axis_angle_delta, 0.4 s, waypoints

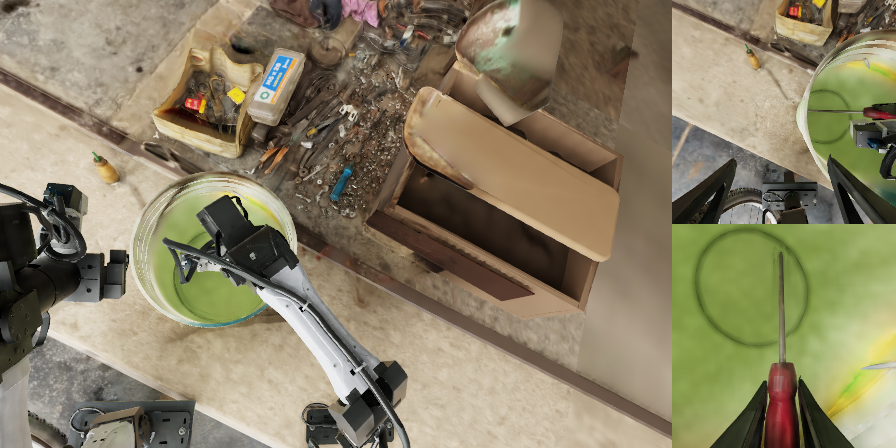R 335 29 175, 31 2 -95, 93 18 31, 29. L 275 257 307, 48 -2 -88, -1 -100 2, 92. Camera 144 20 908, 33 -21 -92, 1 -98 22

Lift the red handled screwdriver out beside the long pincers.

right position: -2.9 -3.1 16.7; rotation: 0.11 -0.95 0.29 22.5; gripper: 0.0
left position: 0.0 0.0 0.0
